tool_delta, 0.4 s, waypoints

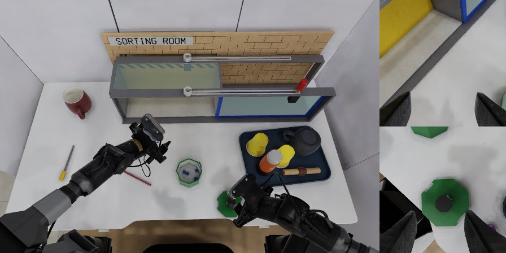R 154 742 123, -33 91 27, 72 5 69, 46. L -91 711 321, 42 68 60, 67 21 -71, 63. Camera 868, 1 89 45, 100 -1 0

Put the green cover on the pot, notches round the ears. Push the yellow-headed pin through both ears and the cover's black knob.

R481501522497490496499 L389419469512466482501
